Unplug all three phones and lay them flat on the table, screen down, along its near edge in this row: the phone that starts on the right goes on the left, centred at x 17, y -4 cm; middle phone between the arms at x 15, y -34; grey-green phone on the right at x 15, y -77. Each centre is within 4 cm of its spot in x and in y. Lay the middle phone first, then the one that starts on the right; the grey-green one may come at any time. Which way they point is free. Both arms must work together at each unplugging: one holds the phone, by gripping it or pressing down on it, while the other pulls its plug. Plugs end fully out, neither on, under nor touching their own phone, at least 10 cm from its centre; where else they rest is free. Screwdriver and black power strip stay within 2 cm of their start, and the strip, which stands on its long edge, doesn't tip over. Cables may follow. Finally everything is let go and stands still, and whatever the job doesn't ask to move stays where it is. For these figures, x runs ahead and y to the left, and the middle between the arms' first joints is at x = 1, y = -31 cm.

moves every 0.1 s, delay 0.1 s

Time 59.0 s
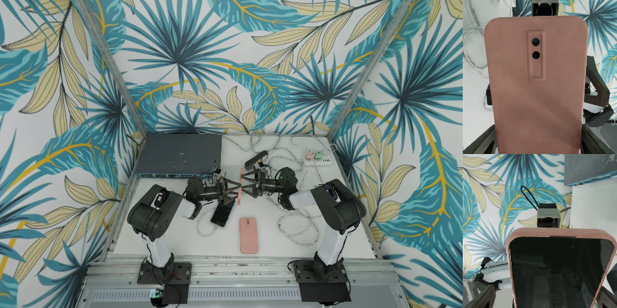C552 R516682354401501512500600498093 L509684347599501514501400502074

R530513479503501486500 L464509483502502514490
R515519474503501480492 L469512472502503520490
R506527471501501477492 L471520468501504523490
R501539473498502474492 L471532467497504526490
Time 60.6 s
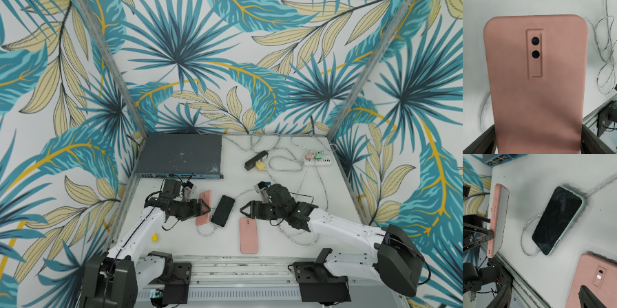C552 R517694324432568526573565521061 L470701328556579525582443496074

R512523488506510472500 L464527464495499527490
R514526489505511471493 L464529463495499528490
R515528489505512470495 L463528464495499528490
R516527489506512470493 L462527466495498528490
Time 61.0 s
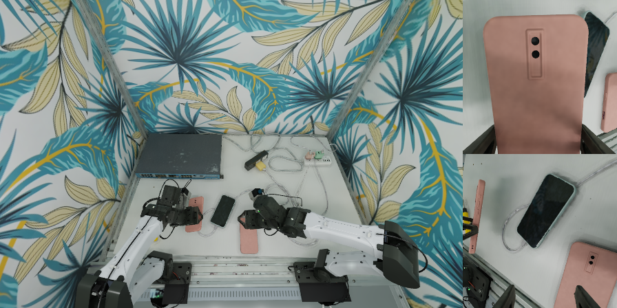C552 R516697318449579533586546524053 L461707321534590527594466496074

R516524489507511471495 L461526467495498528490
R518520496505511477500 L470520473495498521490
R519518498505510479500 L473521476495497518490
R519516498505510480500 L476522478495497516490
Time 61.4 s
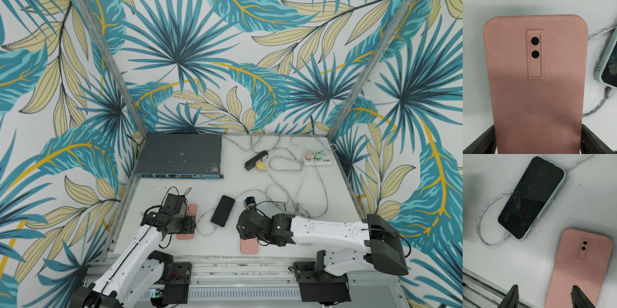C552 R515701313466585540594527522049 L453711316515595528599486496074

R516515495505508480500 L477524478495497515490
R515514497505507483500 L481519481496497512490
R517513499505507485493 L485516486497497508490
R517512500504507486493 L489515489497497506490
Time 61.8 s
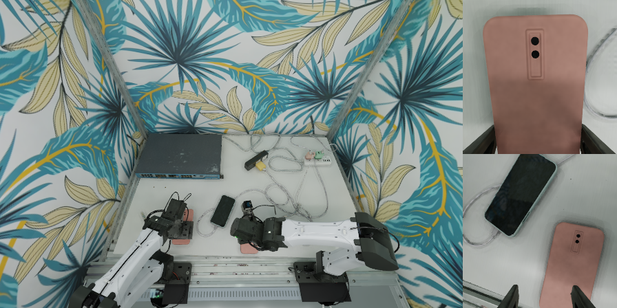C552 R515703310477587543597516521045 L449716313504596527600496497074

R515511500504506486500 L491516490497497505490
R514510500504506487500 L492516490497498504490
R514510500504505487500 L493515490497498504490
R515510501504505488500 L493512490497498503490
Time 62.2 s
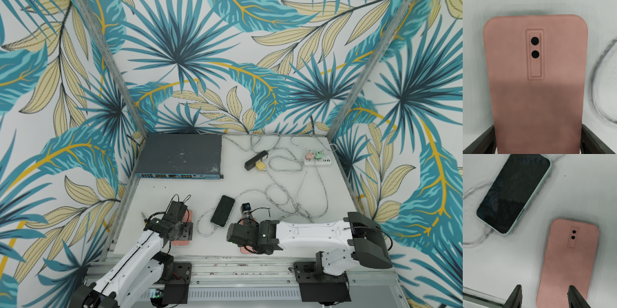C552 R515704309483588545598509519042 L449719313503596528600498498074

R515509502503504489500 L493512490496498503490
R515509502503504489500 L493513490496498503490
R514508502503504490500 L493512489496499503490
R513508503503504490500 L494510489496499503490
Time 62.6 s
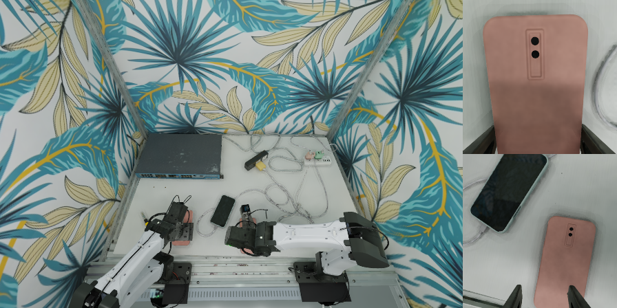C552 R515704308486588546598506518042 L449721313503596528600498498074

R514508504503504491500 L494508489496499503490
R514508504503503492500 L493507489496499503490
R514508504503503492500 L493507489496498503490
R514508504503503492500 L493507488495498503490
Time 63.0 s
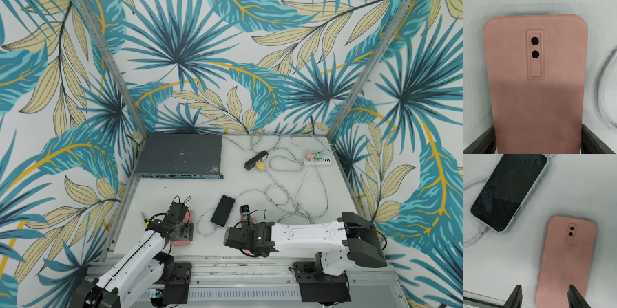C552 R515704308487588547598505517042 L449721313502596528600498498074

R512507503502502493500 L494506489496499503490
R509505502502502495500 L495504491496499502490
R505502501501501497500 L496503493497499501490
R503501500 L498501496
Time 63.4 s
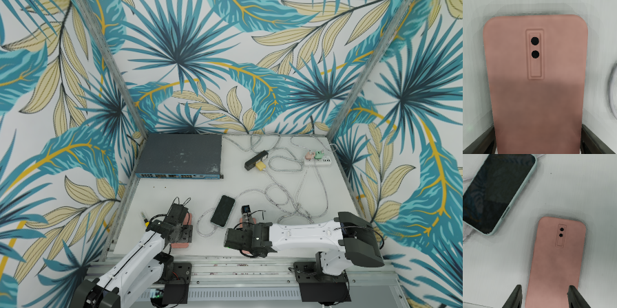C552 R518706309493587549599499515042 L447722311500597525600500499074

hold
hold
hold
hold
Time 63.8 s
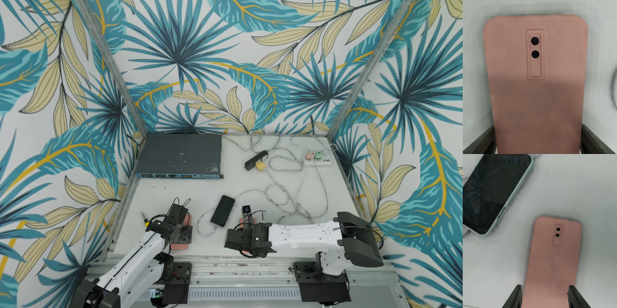C552 R519706309494587549599498515042 L447723310500597524600501499074

hold
L501500501501500500520
L501500501501500500520
L500500501500500500515
hold
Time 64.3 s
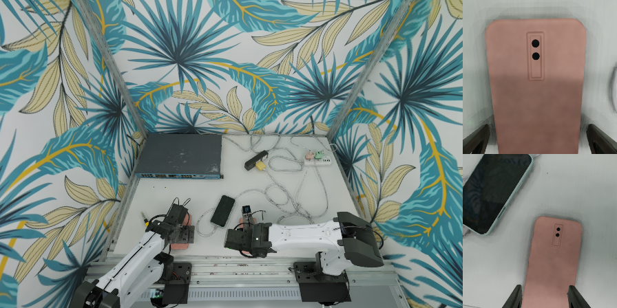C552 R519706309494587549599498515042 L447722310500597525600500499092

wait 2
R497500500 L501497500
R495500501 L501495500
R493500501 L501484500
R491499501 L500474500
R487499501 L505464507499502500500
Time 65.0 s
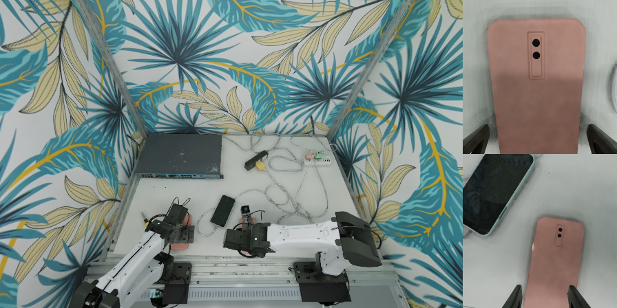C552 R517706309494587549599498515042 L447719311500597525600500499092

R484500501 L509461511497504501500
R487500501 L509470508495505502500
R487501501 L514484513492507502500
R485501501 L517495519491509503500
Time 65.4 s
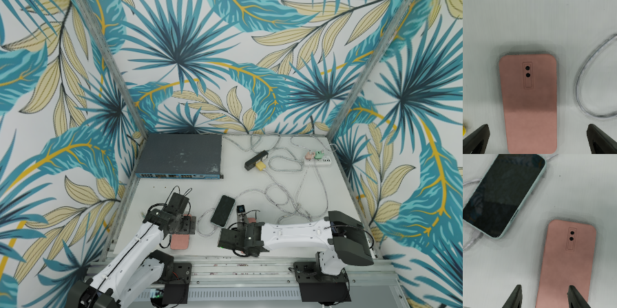C552 R513706310494587549599498515042 L450709317501597525600500496092

R482501501 L523497528491511502500
R487501501 L519496522495510500500
R487502501 L522495525497510499500
R484503502 L525495528496512498500
